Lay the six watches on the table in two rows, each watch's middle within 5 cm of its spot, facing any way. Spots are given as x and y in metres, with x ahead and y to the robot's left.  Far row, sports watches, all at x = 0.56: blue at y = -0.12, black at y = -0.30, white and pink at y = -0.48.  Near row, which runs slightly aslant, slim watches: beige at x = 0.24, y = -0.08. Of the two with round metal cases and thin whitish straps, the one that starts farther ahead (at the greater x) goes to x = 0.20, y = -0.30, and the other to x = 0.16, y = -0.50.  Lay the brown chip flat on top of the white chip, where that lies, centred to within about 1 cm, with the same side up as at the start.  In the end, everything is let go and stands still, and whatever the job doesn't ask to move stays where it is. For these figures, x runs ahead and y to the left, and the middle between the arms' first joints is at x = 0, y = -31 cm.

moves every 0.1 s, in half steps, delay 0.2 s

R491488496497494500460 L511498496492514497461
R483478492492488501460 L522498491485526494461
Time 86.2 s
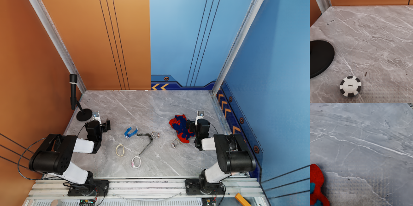C549 R571700383514545588599497486099 L406696380473536589596511525099

R460470480489482502472 L542490481479538492479
R439462475489480502493 L558486476476544492500
R423474470487478500500 L572490471472548494500
R416488465484478501500 L576494469471548496500
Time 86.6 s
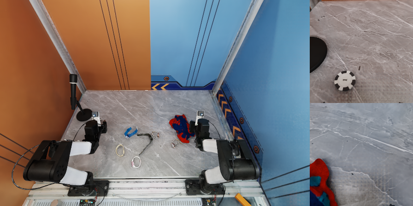C549 R567696380509548587600497491054 L409695377486544589599508512061

R423498463482480501500 L578498466468550496500
R426498462483484502500 L579498461467550498500
R430492463486486502500 L581494461467552500500
R431488466487488500500 L583490459469552502500
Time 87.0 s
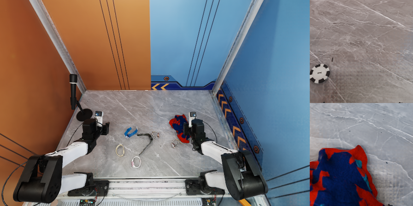C549 R554696374497554584600497505054 L417694374503554584600506493061

R432488467488488499500 L579488457470550503500
R432486467488488499500 L579488454469550504500
R433486465488490499500 L577486453471550506500
R435484467488490499500 L576484455472550507500
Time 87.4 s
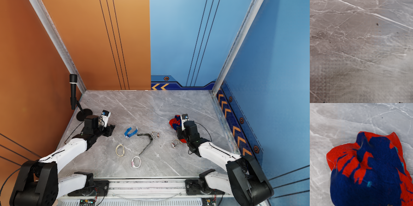C549 R539697367486561578598498519054 L430693369523567570594502466061

R434484468491490498500 L572486454471550508500
R434484468491490498500 L570490453470550510500
R433486465490490497500 L561494455470548513500
R432488467490490497500 L552494457473548512500
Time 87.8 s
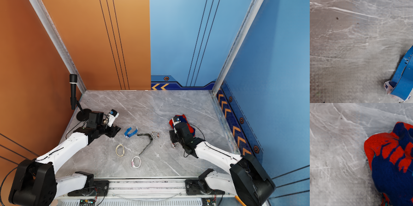C549 R527696360479566572596498530054 L441690364535576554584500445061

R434492468488490496500 L537496463472548514500
R435494467488490496500 L528496466474550515500
R438494469489492494500 L520496473480538510500
R445492474491494496500 L514498475488526506500
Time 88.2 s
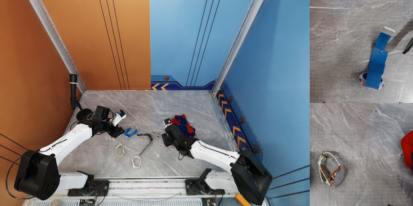C549 R516696354473571566592499538054 L446689361539584539572498431061

R456492479494496495500 L510498477492516501500
R476490492 L509494484496510499500
R480490493497500498500 L510492490497508498500
R481490496497498498500 L510490493498508496500
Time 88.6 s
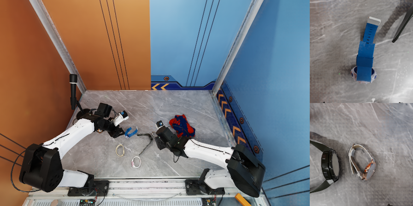C549 R506697349470575559589500545054 L447690359539588529564496424061

R475488494 L510490497500506497500
R475488494498496499500 L507492500
R478488493498496499500 L504496501
R484488498
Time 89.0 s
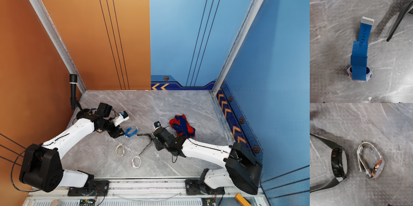C549 R504697347470577557588499547054 L448688358541587527562495422061

R482488497497496498500
R479490494494492498500
R476490495492488497500
R480492493494490498500
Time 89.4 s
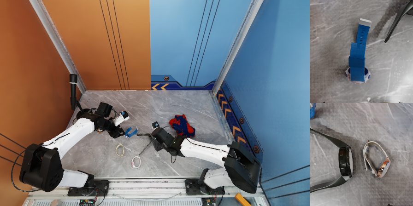C549 R502696347470578555587499549054 L449689358541587527562495421061

R486492495497492498500
R491492496
R491492498
R490490500
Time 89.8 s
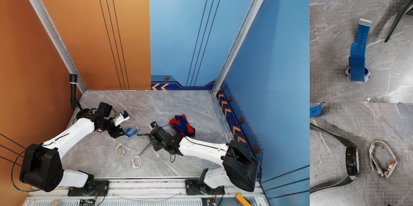C549 R501697346469580552586500551054 L449688358541587527562495421061

R490490500
R492490501
R494494501
hold
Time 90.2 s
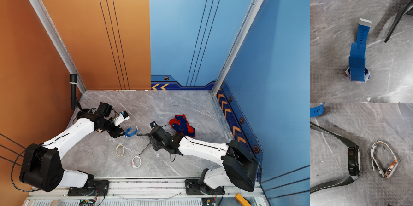C549 R500695346469580552585500552054 L449688358541587527562495421061

hold
hold
hold
hold
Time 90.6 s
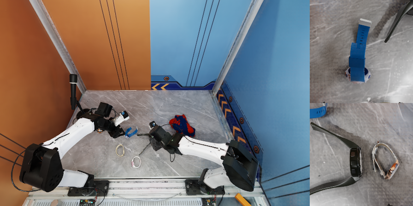C549 R500695346469580552585499553054 L449688358541587527562495421061

R494506505502500501489 L504508505
R488514513502500501489 L507518510
R477530528500500503493 L517536520500502500500
R466536539 L522550527
R460536547504500505500 L525558526
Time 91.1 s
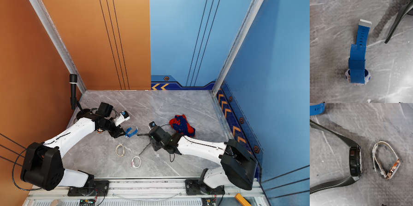C549 R499698346470581551585498553044 L450690359541587526561495421061

R462532551507500508500 L525558524
R467524550507502510500 L520554517
R474522545507502510500 L515552514
R477516540507502510500 L510544510
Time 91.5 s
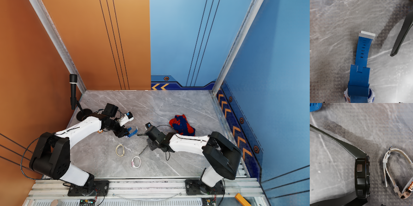C549 R494707351471582549584498554043 L455698363542587525559494420061

R481512536506502509500 L508540509
R484506531507502508500 L504532505
R488500526507502508500 L499528502
R493496520505502506500 L494522498
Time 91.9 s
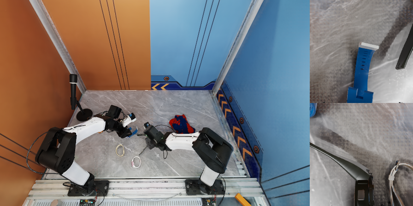C549 R491711354470582549584499554043 L457703365543587526559494420061

R497494518504502505500 L492520494
R498496516504502505494 L492520491498498503491
R499496514504504505494 L492520491498498503491
R502498514 L490520490498498503495
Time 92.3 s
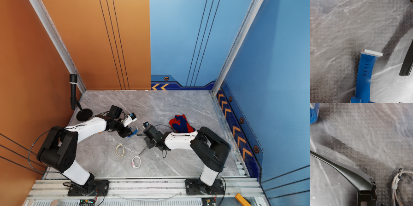C549 R490711355468581550584499555041 L458703366543586527560495420057

R503500510 L492518491
R502500507 L495510496
hold
R504504498498500499462 L499500502500500500460
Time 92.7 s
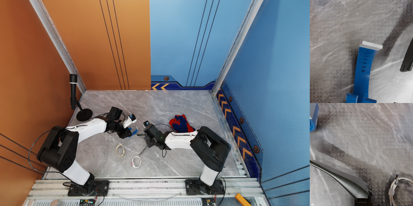C549 R490710357467579551584500554037 L457705365542587526560495420052

R504504498498500499462 L500500500500500500460
R504504498498500499483 L498500499499500502473
R504504498498500499486 L498500499499500502488
R502502497498500499486 L498500499500500500488
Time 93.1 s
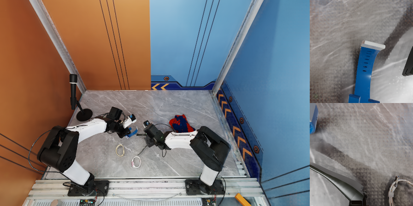C549 R490710357467579552584500554015 L457705365542587526560495420020

R502504497498500499486 L498500499500500500488
R502496497 L498490499
R502488497 L498480499
R502466497 L498460499
R502446497 L498438499
R502436497 L500434503
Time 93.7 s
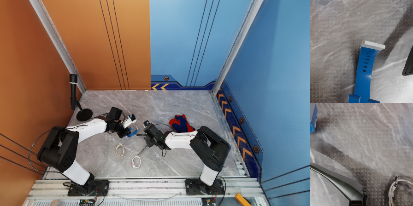C549 R490710357468579551584500554015 L457705365542587526560495420020

R499430502 L502436507
R495438504 L502450504
R496450502 L502462501
R497456500 L502462504
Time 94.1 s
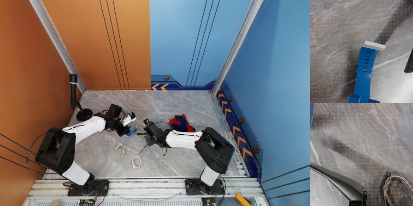C549 R491704357469581550585499553015 L457700364541588525561494421020

R496458502 L504460508507500498490
R495452504505500504490 L506460509508500496490
R492448504505500506490 L506462509508500496490
R491448506505500506490 L506464509508500496490
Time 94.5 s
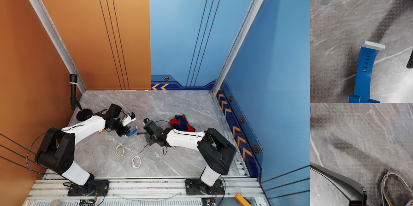C549 R491703356470582549585499553015 L456700364540589523561493421020

R492454504505500506490 L506464509508502496490
R494460505505500506490 L506464512508502496490
R494464505505500506490 L506468509508502496490
R494464505505500506490 L504482505505502496490
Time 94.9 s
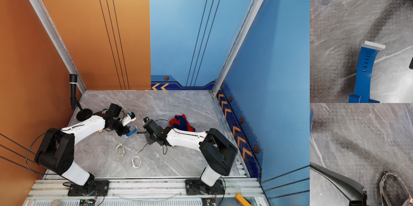C549 R491701356470582549585499553015 L456698364540588524561494421020

R494464505505500506490 L501496498
R491468506505500506490 L500502497
R494478505 L501504498
R496492502 L501504498
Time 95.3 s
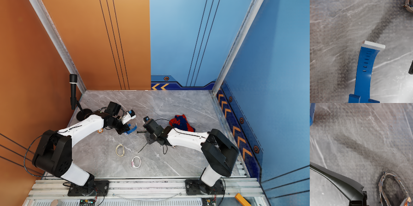C549 R491699357469581550585499553015 L457695365541587527561495421020

R501502498 L501504498
L501504498
L501504498
L501504498
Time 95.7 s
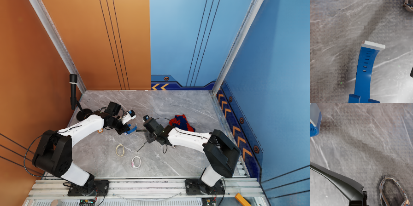C549 R490696357468580551585500553015 L457695365542587526560495420020

L501504498
hold
L500504500
R501504516500504500490 L495504514499482502490
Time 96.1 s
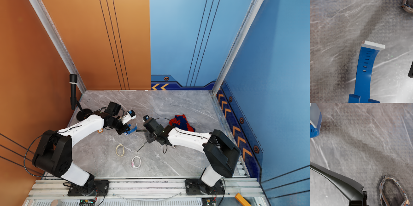C549 R490696357468580551585500553015 L457695365542587526560495420020

R504504531500506500490 L490504530499466502490
R505506556500510500490 L481506556499452502490
R505512576500510497490 L473506580500442503490
R504520585498508496490 L470504597503438502490
R504524585498506496490 L466496607506436502490
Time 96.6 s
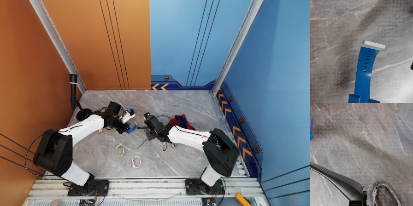C549 R492695364470579554587501549015 L456696368538588529571493430020

R503522582497506498490 L462492609508434503490
R503522582498504499490 L460494607508434503490
R503522582498504499490 L460496605505434504490
R505524581498504496490 L456498602505432504490
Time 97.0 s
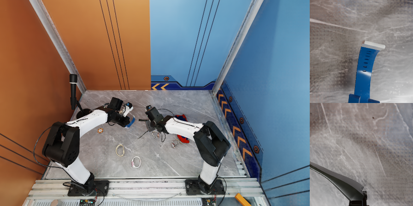C549 R493696379473579555590501543015 L453697382528588538587494451020

R503524582498506496490 L454498603505432504490
R503526580495506496490 L451500596504432505490
R506530579495506496490 L449506592501432506490
R509532579494506495490 L447510588501432506490
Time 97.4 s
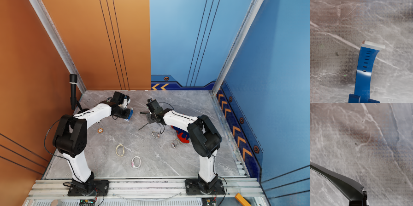C549 R494697393476578558593501538015 L450696397517587546597493476020

R510536577494506495490 L446516582498430506490
R510536577494506495490 L445522577498430506490
R509540574492506494490 L448528566497432508490
R509544574492506494490 L449532555497434508490
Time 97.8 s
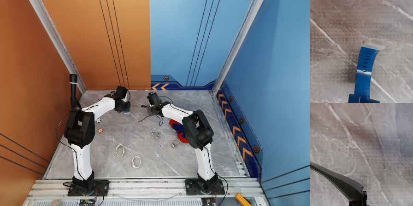C549 R495697407479577560595501533015 L447698411504587549600493504020

R509550572492506494490 L453536540497450508490
R510558567492506494490 L457536528498466509490
R510566557492506494490 L459532515498478509490
R507570548490506493490 L465524514500484510490
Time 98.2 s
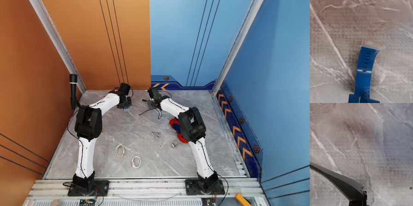C549 R495699421481577561596501528015 L444702419494588547596493525020

R507572535490504493490 L472512514501486508490
R504570528492502494490 L475508514503488510490
R505564516492500494490 L476504512503490510490
R506558512494500495490 L474506508503490510490
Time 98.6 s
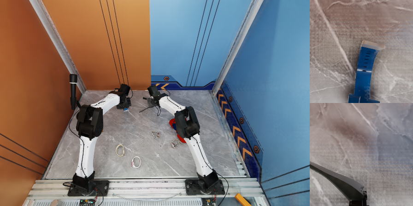C549 R495705429483578560597501526015 L443705419493588546596494528020

R505550506495500496490 L477506508501490508490
R503546502 L477506508501490508490
R503534502497500498524 L480506507502490507525
R503528502497500498524 L483506502501492506525
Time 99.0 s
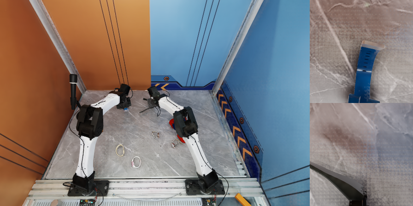C549 R495708430484579559597501525015 L442705420491588547595495529020

R503526502497500498520 L490502500500496503519
R503522502
R504512495 L502490494
R507506488 L504480488
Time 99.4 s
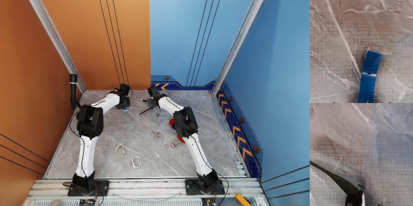C549 R495708430484579560597501525037 L439705420487587547595497532043

R511488468494496495500 L507458468
R514470451492494497500 L511436448497502500500
R514454431489486494540 L513424425496504499500
R509442424488476496540 L516416412495504496500
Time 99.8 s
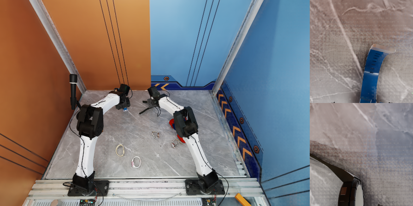C549 R497708427485580557597500525037 L439705418486588545594498533043

R505454416486470495535 L520432400494506495540
R505476406483466492513 L519452394491506496540
R505502399478466489507 L515476389488506496536
R506512395477464488500 L515486389488506496515
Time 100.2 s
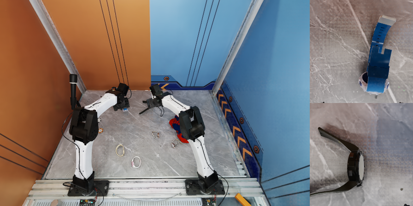C549 R499697417480582554594500534089 L440695407486589544594498533083

R505514396478464489500 L517490390489506494508
R503514392478462489500 L518488392490506493500
R498510392480462490500 L517488393492506491500
R497510390481462488500 L517490393492506491500
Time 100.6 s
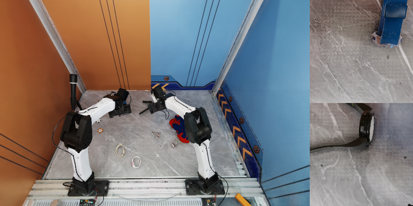C549 R502697404478588543588499547089 L440695391486591538595501532097

R500510390481462488500 L518492392492506491500
R502512390481462488500 L518494392489506492500
R504514391480462487500 L518498389489506492500
R505514389481462486500 L515500389489504492500
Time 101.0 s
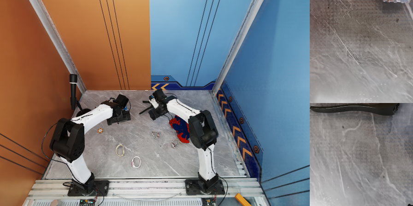C549 R502696390476591534580499560089 L441695377488593535595501530097

R505516389481462486500 L513502385486504492500
R506516385481462486500 L513502385486504492500
R509514394482462484500 L512502387486504492500
R510514400480464483500 L510506383485504494500
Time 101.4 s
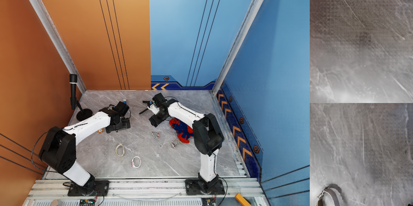C549 R503696376477594524569498572089 L442695363489594532596501529097

R510516420480464483500 L508506389485504494500
R511518436482468484500 L505506396485502494500
R511518446484472485500 L503506410486502495500
R508516459486480489500 L501506421485502496500
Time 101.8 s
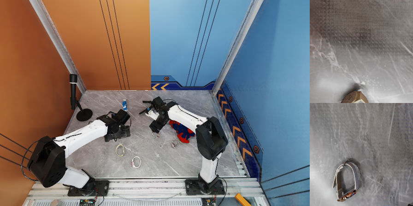C549 R503695367480596517557498582089 L444695349491595529596501527097

R505512466489486492500 L500508430485502496500
R502512474489490494500 L499508437485502496500
R500510477491492496500 L497508440488502496500
R498510479492492497500 L499506444488502496500
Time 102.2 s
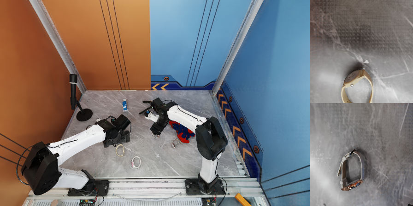C549 R504696364482597513552498585089 L445695343492596526596501527097

R498510479492494497500 L499506452490504497500
R499508482492494497500 L499506454490504497500
R500508487494496498500 L497506453487504498500
R500508493 L496506452485504496500
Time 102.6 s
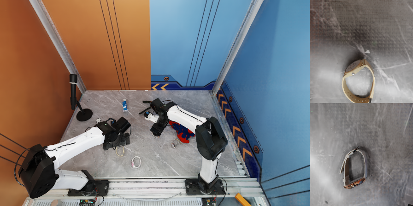C549 R504696363483598511550499586089 L445696339493596525596500527097

R500506497 L496506455487504498500
R500506500 L495506459490504497500
R500506500 L496506465490504497500
R500506500 L497506468491504498500
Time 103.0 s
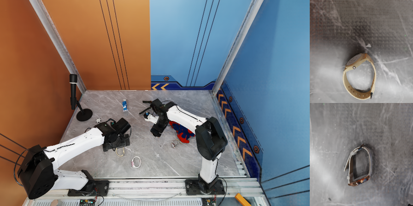C549 R504697362483598510549500587089 L445696337493597523596501527097

R500506500 L496504469491504498500
R500504500 L496504469491504498500
L496504475491504498500
L498502483494502498500
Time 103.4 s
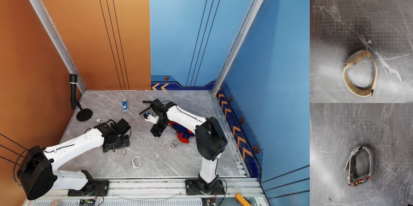C549 R504697362483598509549500587089 L445696335494597522596501526097

L500502490
L501502496
hold
hold
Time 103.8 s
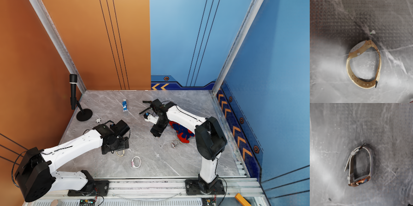C549 R504697362483598509549500587089 L445696333494598519597501526097

hold
R497516500 L501514506
R493530502 L502528511
R489554504 L502552517502502501500
R486574505500502500500 L505570526
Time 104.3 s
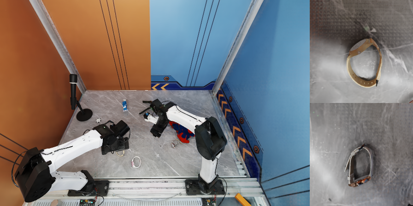C549 R504698362483598509549500587089 L444698332494598518597501526097

R487578508 L507574530
R486570512 L507566535505502496500
R486552515505504504500 L509550534506502495500
R486542515505504504500 L510542533506502495500
